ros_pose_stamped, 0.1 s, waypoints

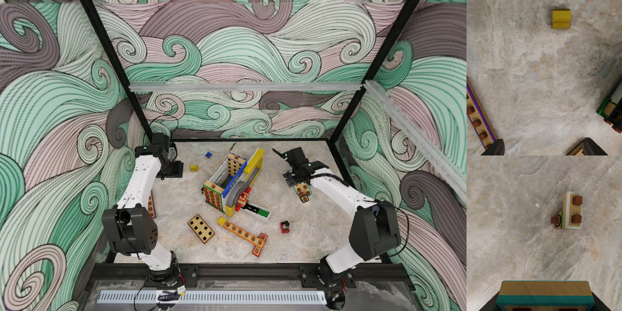R 380 -232 139, 51 -19 -84, 28 -89 37, 63. L 360 326 190, 33 0 -94, 0 -100 0, 63. Camera -116 52 876, 65 1 -76, 0 -100 -1
right_pose: {position: {x: 0.3801, y: -0.2321, z: 0.1393}, orientation: {x: 0.941, y: 0.187, z: 0.241, w: 0.147}}
right_gripper: {position: 0.0629}
left_pose: {position: {x: 0.3602, y: 0.3259, z: 0.1898}, orientation: {x: -0.986, y: 0.000, z: -0.168, w: 0.002}}
left_gripper: {position: 0.0634}

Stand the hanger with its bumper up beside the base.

right_pose: {position: {x: 0.4050, y: -0.2120, z: 0.1793}, orientation: {x: 0.918, y: 0.067, z: 0.362, w: 0.150}}
right_gripper: {position: 0.0224}
left_pose: {position: {x: 0.3602, y: 0.3258, z: 0.1898}, orientation: {x: -0.986, y: -0.005, z: -0.166, w: 0.000}}
left_gripper: {position: 0.0648}
